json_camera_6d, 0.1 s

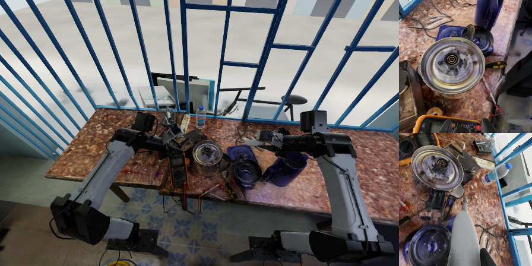R 248 39 634, -58 3 81, 23 -95 20, 29. L -84 69 685, 77 25 58, 27 70 -66, 30. Camera 858, 2 -65 -76
{"right": {"position": [0.248, 0.039, 0.634], "rotation": [-0.781, -0.304, -0.545, 0.230, -0.952, 0.201], "gripper": 0.029}, "left": {"position": [-0.084, 0.069, 0.685], "rotation": [0.574, -0.667, -0.475, 0.269, 0.702, -0.660], "gripper": 0.030}}

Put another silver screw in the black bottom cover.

{"right": {"position": [0.334, 0.056, 0.636], "rotation": [-0.951, -0.211, -0.227, 0.173, -0.969, 0.175], "gripper": 0.000}, "left": {"position": [-0.114, 0.097, 0.720], "rotation": [0.441, -0.896, -0.047, 0.597, 0.332, -0.731], "gripper": 0.030}}
